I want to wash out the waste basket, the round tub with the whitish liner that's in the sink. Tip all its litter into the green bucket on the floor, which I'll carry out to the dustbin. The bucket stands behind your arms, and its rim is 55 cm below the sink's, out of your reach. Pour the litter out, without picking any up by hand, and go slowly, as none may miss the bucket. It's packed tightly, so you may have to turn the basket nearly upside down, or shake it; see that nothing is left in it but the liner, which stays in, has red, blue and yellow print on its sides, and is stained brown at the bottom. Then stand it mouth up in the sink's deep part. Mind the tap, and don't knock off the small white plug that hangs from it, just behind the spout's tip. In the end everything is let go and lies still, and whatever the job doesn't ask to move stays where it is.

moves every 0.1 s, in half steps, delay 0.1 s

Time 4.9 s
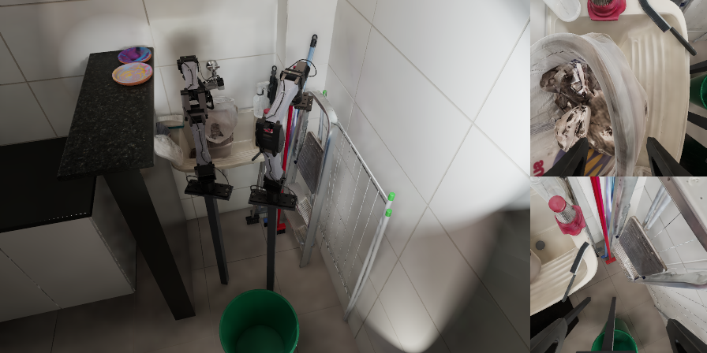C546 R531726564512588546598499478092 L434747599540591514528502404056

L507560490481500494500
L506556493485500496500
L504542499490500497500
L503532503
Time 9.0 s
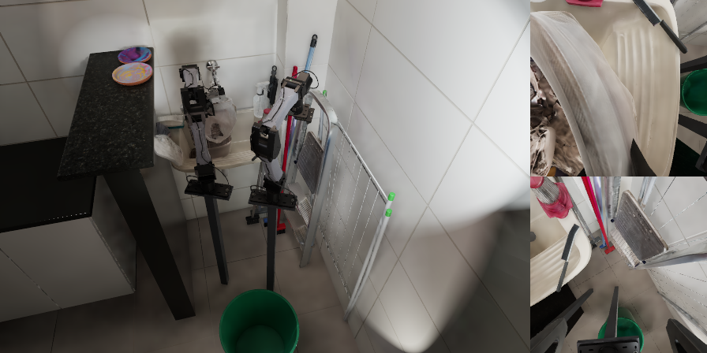C546 R533736552512592538595500468092 L435758596544590503528489404018

R509588367477542508500 L563428470495478480490
R509592369473542509500 L575418472497478474490
R510594372470542510500 L579412473500476471490
R515598375468540511500 L578410475501476469490
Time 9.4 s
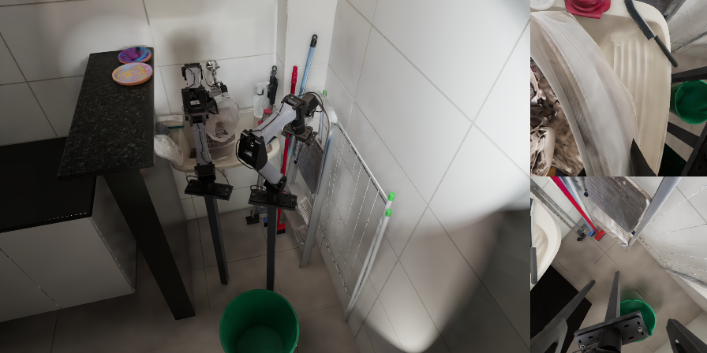C546 R536751532516596524583500445092 L440754595547588503534485407018

R522600379468540511500 L576408476501478469490
R531602386468538511500 L575408478503480470490
R541600395468538510500 L576406480503480470490
R550600400469536508500 L579398477504482470490
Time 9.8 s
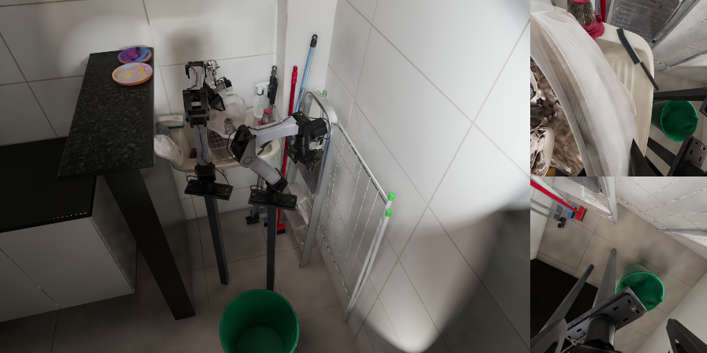C546 R538768513509599504565497424092 L450748592556583504541477412018

R555602401469536508500 L582392474505486468490
R558606400469538508500 L582390469509490469490
R558606398469538506500 L578390466511492470490
R555606397469538506500 L575390463514496473490
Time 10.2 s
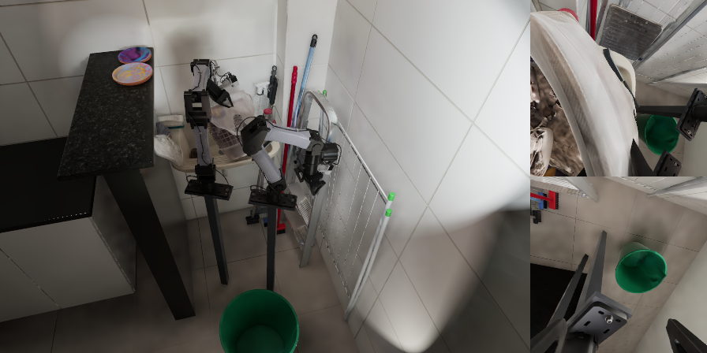C546 R544786497497599489546491411092 L460740588563577503544467416018

R551608396470538504500 L574388461518500474490
R543612396468538503500 L570388458521504477490
R536616396466538503500 L570388453523506478490
R527618398466540503500 L569382443527508479490
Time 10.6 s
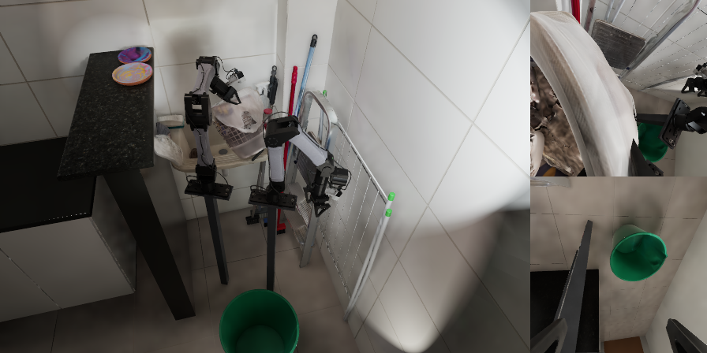C546 R550805483485596478527483405092 L470732583568574502541464417018

R521618398464542502500 L567378434529508479490
R517618399465542500500 L569370420531512478490
R517616399463540500500 L567366411533514478490
R524616396460538495500 L567366398535516479490
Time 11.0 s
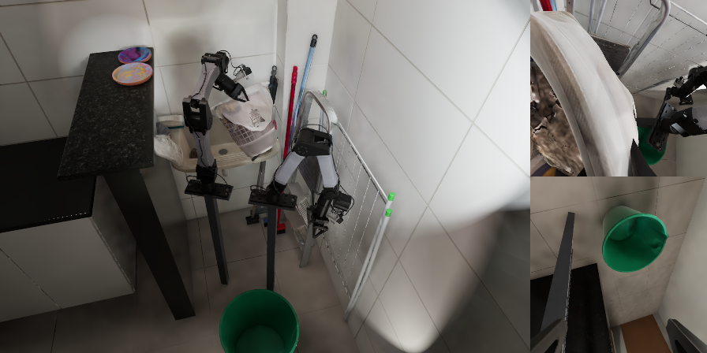C546 R549826470471591471509472404092 L480722572570571500535466413018

R522616396457538496500 L565368392537518479490
R515618398459538499500 L558368379540522478490
R508618398458538500500 L552366376542524477490
R504616401460538501500 L544368369543528473490
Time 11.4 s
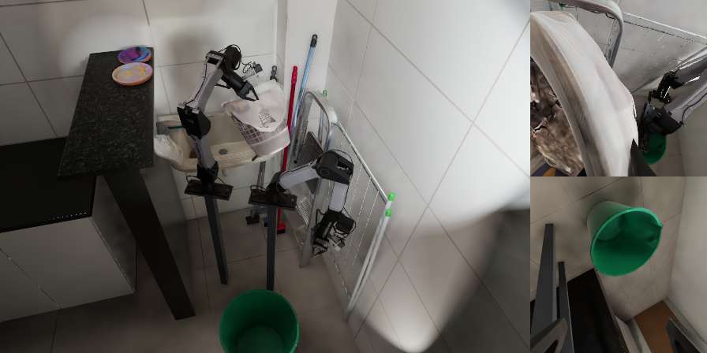C546 R551848456464586464491458410092 L491708554573569495520472406018

R496612405462536503500 L537372365542530470490
R493594417465532505500 L524386374538528469490
R487578430469526506500 L512396387532524468490
R483548451477520508500 L501414425527512470490
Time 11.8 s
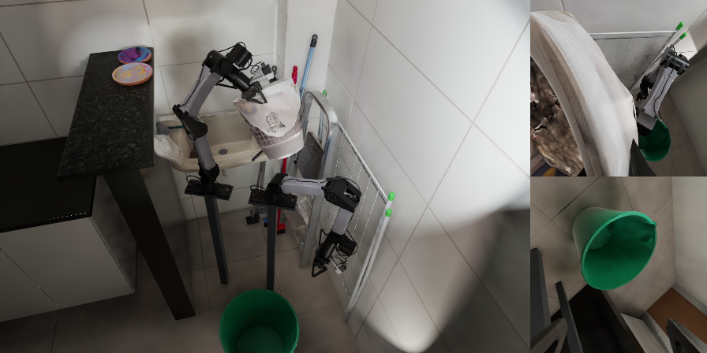C546 R553867443459581458475446420092 L499696530575565485496483402018

R481532465483514510500 L494422457525504472490
R478512481488510511500 L491432487523496471490
R476504491492506512500 L491440504520492473490
R469498499496504513500 L493448509517492476490
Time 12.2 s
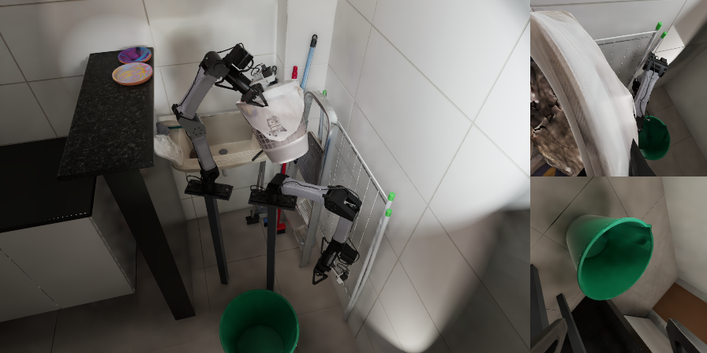C546 R555873437458579455468441426092 L500692521575564482489486402018

R466498503498504514500 L492448506518496474490
R466500503498502514500 L493446504518498474490
R468498503498502514500 L493446502518498474490
R469500506498502514500 L495448503518498474490
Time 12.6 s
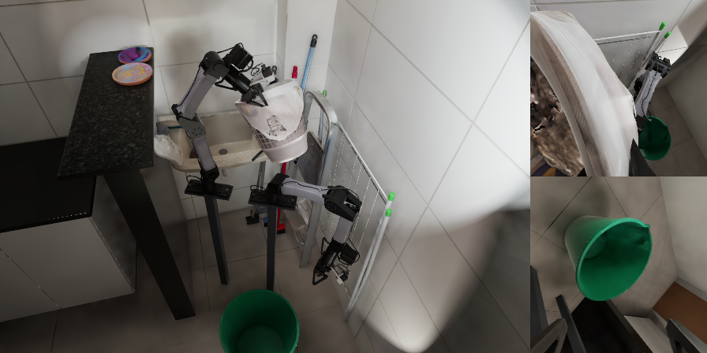C546 R555873437457578454468439427092 L500691521575564484491487401018

R476498505501502511500 L499452504515500475490
R486498504502500509500 L507460506512500479490
R496498501 L518468509511500484490
L526478512508500488490
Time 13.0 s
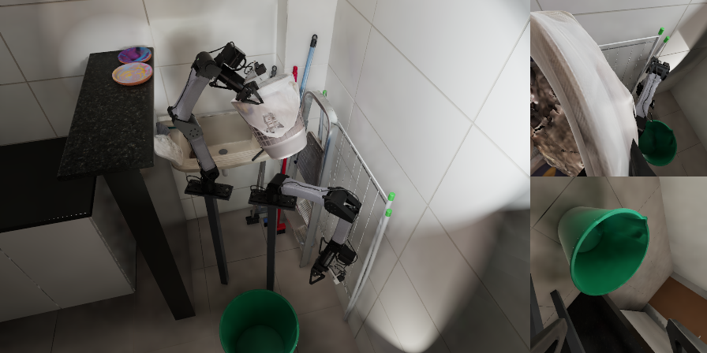C546 R551873437452575454471438428092 L496688520579560487491491401018

L527482514507500490490
L528488512505502491490
L528488512505502491490
L524486511505502491490
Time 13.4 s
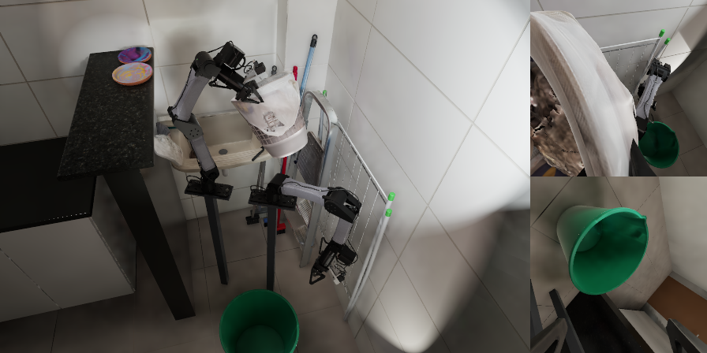C546 R551873437452575454471437428092 L496687520580559488491492401018

L519488507505502491490
L513490504504502493490
L506494500
hold
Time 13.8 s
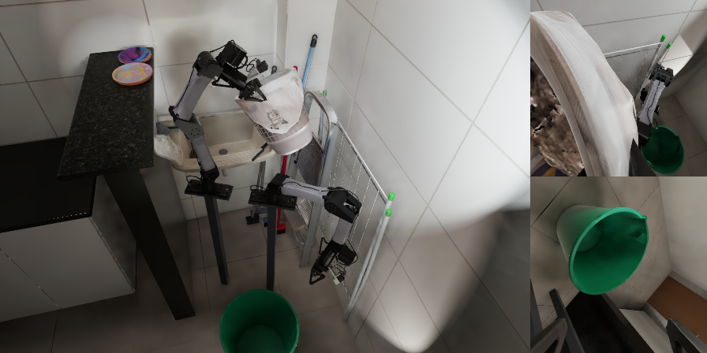C546 R551873437452575454471437427092 L499685522582557489490495401018

hold
L494502498
L494500498
L495500496
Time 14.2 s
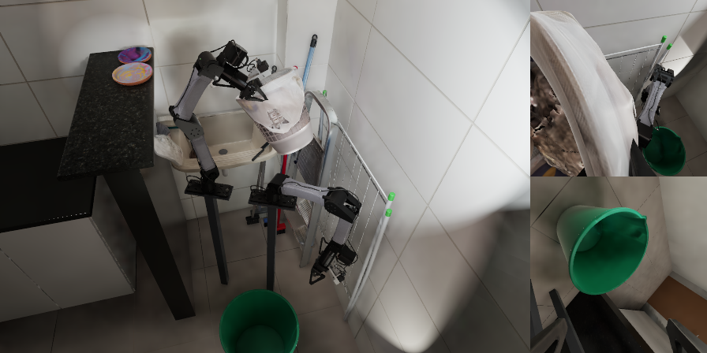C546 R551873437452575454471437427092 L500685522582556489490495401018

L493498494
L493498494
L495496496
L495496496
L495498496
L497498497
L498494485500504500490
L499492475501506498490
L500482442503514497490
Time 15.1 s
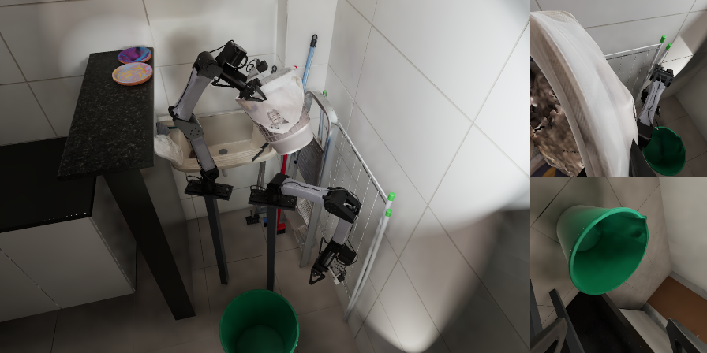C546 R551873437452575454471437427092 L499685521582556488489496401018

L500474421506518495490
L496466399507520491490
L495470394506520493490
L498486398504516499490
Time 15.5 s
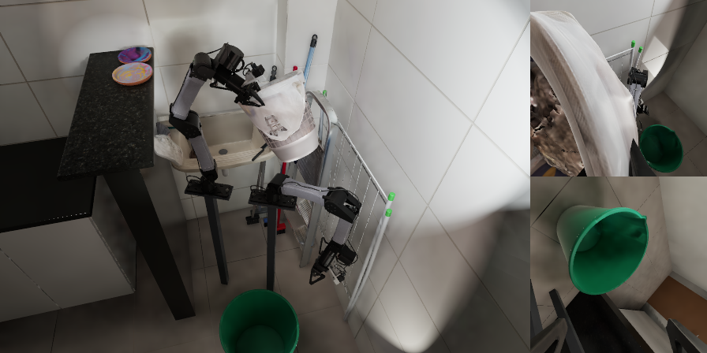C546 R551873437452575454471437427092 L497680503581552473468501405018

L503490403504510499490
L504502399506506502490
L506508391506504502490
L508518379503502503490
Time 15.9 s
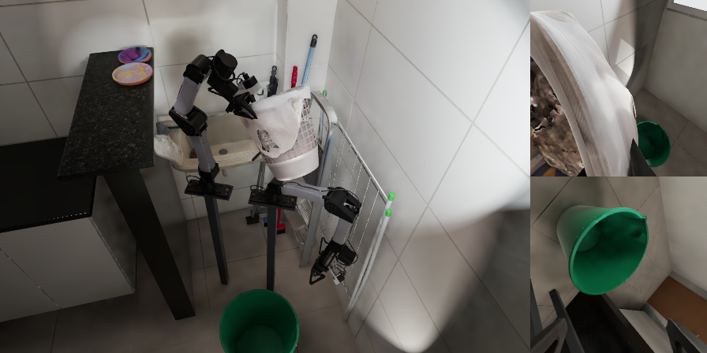C546 R551873437452575454471437427092 L491677479573550454446503416018

L511524368501500502490
L519540362501494502490
L528556352503490505490
L538578353504486509490
